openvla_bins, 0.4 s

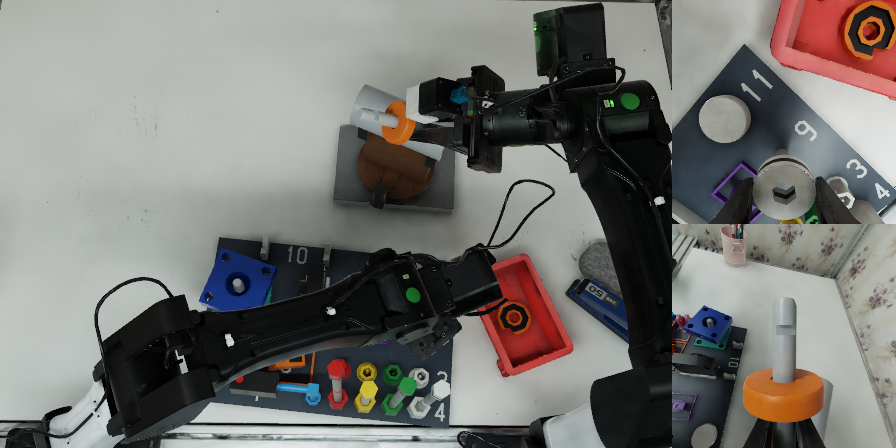R 89 -108 777, -83 -1 55, 6 -100 8, 14. L 114 122 936, 21 18 96, 62 74 -27, 41. Camera 990, 1 -34 -94

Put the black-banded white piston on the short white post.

128 128 128 128 128 128 0 128 130 134 128 128 128 0
